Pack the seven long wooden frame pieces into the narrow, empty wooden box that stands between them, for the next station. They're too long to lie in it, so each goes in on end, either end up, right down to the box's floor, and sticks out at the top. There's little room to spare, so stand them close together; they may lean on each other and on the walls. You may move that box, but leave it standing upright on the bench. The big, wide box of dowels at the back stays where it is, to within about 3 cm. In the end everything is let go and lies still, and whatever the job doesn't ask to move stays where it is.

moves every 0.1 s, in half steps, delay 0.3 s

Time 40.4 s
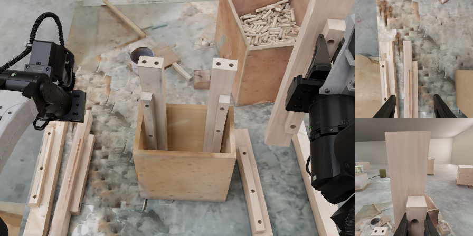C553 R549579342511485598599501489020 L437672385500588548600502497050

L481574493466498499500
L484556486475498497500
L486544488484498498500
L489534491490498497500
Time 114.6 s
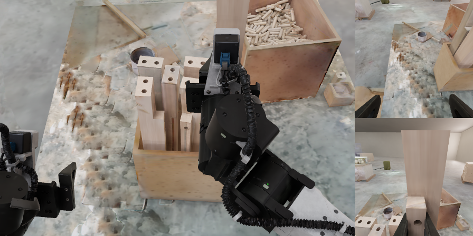C553 R517601357506492600600496494020 L443641331506540591600500493091

R503558495507500509490
R505556493509500509490
R507558491509500509490
R506558487509502509490
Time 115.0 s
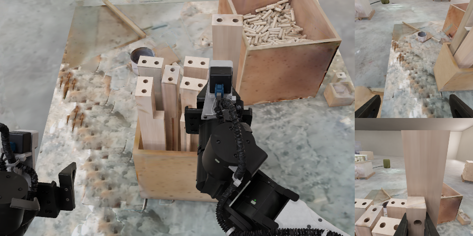C553 R517615357506493600600495494020 L443641331506540591600500493091

R508558487507502507490
R506560487507502507490
R503566492507502505490
R499574496505502505490
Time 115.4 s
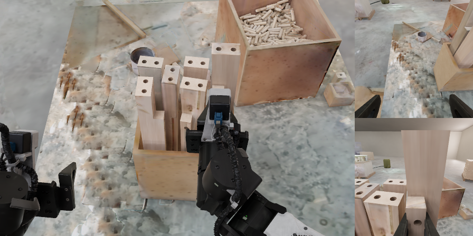C553 R518627356506492600600497494020 L443641331506540591600500493091

R496570501
R491572505
R491560505
R493550505
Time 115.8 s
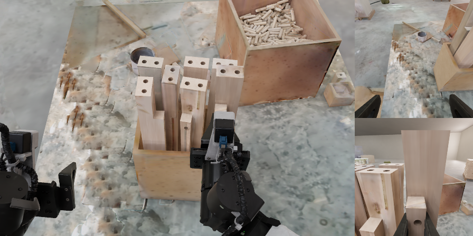C553 R519638353506489599600500494020 L443641331506540591600500493091

R493532505
R493524505
R493520505498500498514
R491522507497500496513
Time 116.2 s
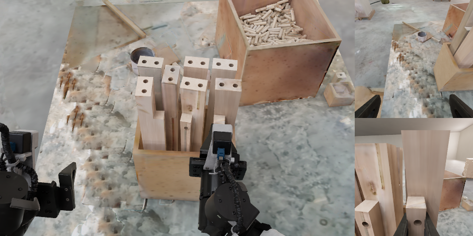C553 R520644353507489599600500493020 L443641331506540591600500493091

R491526507495500495512
R489536510492500489500
R486536498490500487500
R486530486490500487500
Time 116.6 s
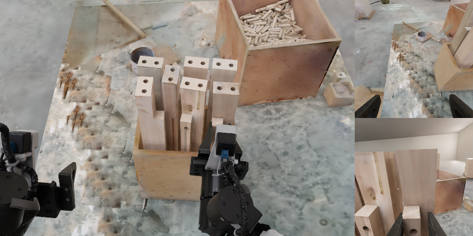C553 R520642353508486599600505493032 L443641331506540591600500493091

R488516457491500491500
R491506435491502491500
R516494427487504494505
R541484430485506496505
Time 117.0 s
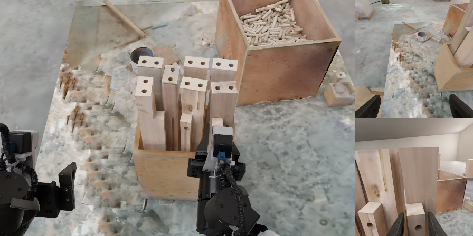C553 R517644351505486599600503495032 L443641331506540591600500493091

R572492452475508495512
R582510469467506492509
R584528478460504489513
R583540485456502488509
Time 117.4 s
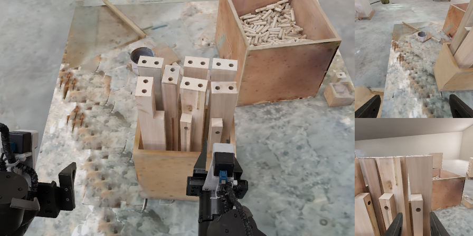C553 R521638340506489599600505495041 L443641331506540591600500493091

R581540487454500488514
R577532485455496492509
R578530477455496496514
R577534471453494496509
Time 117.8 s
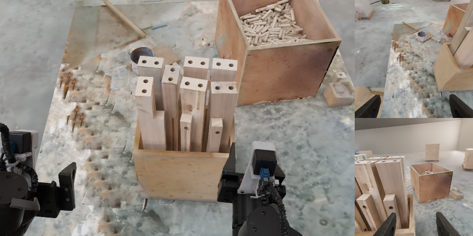C553 R533636337508500600600505492056 L443641331506540591600500493091

R576538463453494496514
R572538462455494498510
R552536465463494497505
R542534464466494499509
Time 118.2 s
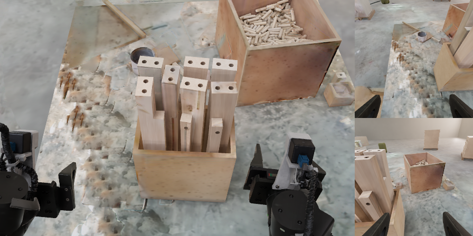C553 R547636334508518598600504491076 L443641331506540591600500493091

R534530465470496500509
R536522465474498502505
R534514465478500503500
R530510468482500504500
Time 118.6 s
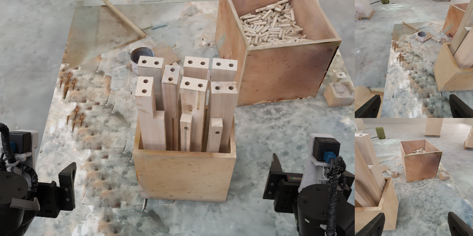C553 R554639331506532594600501493089 L443641331506540591600500493091

R523508475486500504500
R521508475488502504500
R521506475488502504500
R525504474488502504500
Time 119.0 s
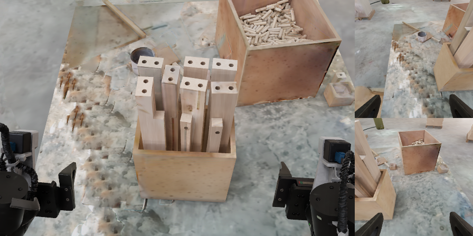C553 R558640328505539592600501494090 L443641331506540591600500493091

R527502474491504505500
R523500477493504505500
R515500480495502505500
R512498484495502505500
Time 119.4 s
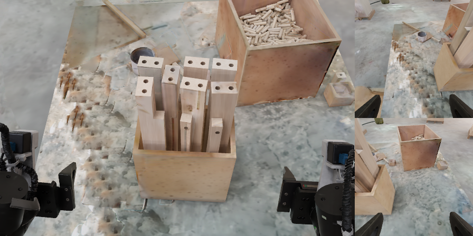C553 R559641327505542590600500494090 L443641331506540591600500493091

R512498486497504505500
R512496486497504505500
R512496486497504505500
R511496488
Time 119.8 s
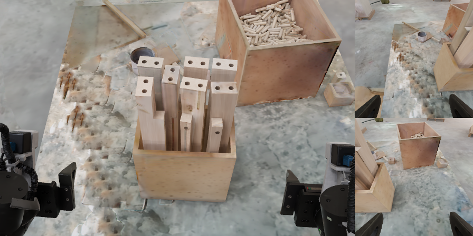C553 R560642326504544590600501495090 L443641331506540591600500493091

R509500493
R503502495
hold
hold
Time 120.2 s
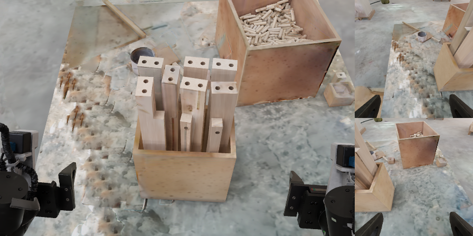C553 R561641325505545589600502493090 L443641331506540591600500493091

hold
hold
hold
hold
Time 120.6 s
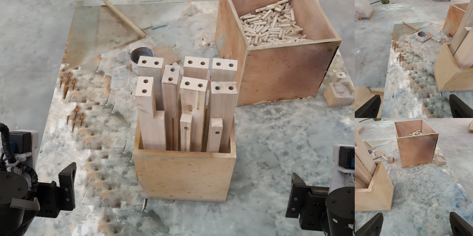C553 R562641324505546589600503493090 L443641331506540591600500493091

hold
hold
hold
hold
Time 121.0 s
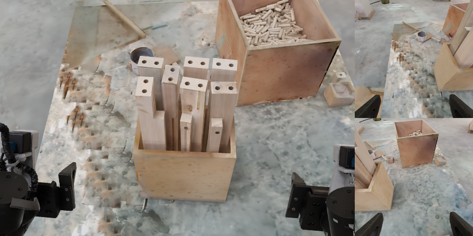C553 R562641324505546589600503493090 L443641331506540591600500493091

hold
hold
hold
hold
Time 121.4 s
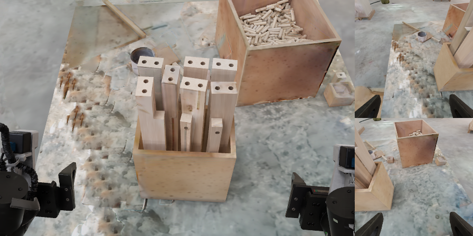C553 R562641324505546589600503493090 L443641331506540591600500493091

hold
hold
hold
hold
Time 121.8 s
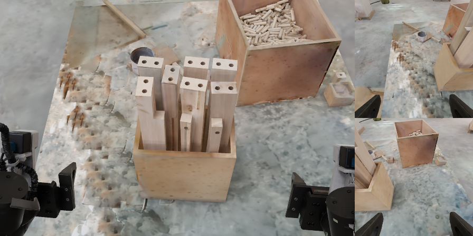C553 R562641324505546589600503493090 L443641331506540591600500493091

done
